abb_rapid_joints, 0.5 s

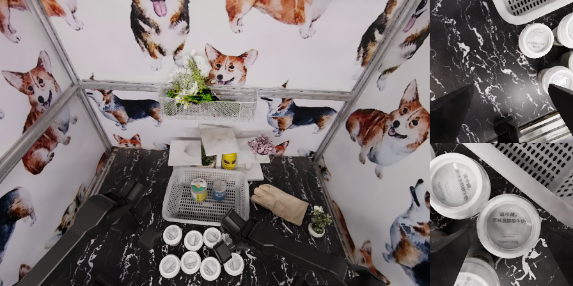R joints 53 75 44 -38 6 15, 183 -97 78, 30 21 -93, 59 -81 0, 78. L joints -25 62 64 -81 0 2, 166 224 191, 18 -9 -98, -47 -88 0, 82. Camera -91 -11 893, 69 -1 -72, 1 -100 3
T_ROB_R: MoveAbsJ [52.7,74.9,43.5,-37.8,6.3,15.4], vmax, fine, tool0;
T_ROB_R: g_MoveTo 78.2;
T_ROB_L: MoveAbsJ [-25.3,61.8,64.2,-80.8,0.4,2.3], vmax, fine, tool0;
T_ROB_L: g_MoveTo 82.4;

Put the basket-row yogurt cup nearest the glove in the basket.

T_ROB_R: MoveAbsJ [52.2,76.6,42.6,-35.4,5.7,14.9], vmax, fine, tool0;
T_ROB_R: g_MoveTo 78.4;
T_ROB_L: g_MoveTo 83.1;
